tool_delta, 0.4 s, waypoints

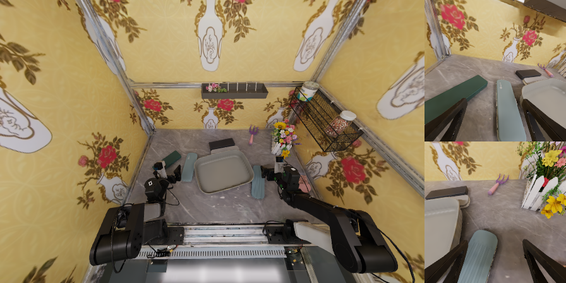R 345 707 394, -11 46 88, 99 7 8, 90. L -238 670 376, 17 15 97, 97 -20 -14, 90. Camera 800, 0 76 65, 100 1 0

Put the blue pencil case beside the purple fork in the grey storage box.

R476447414488460511500
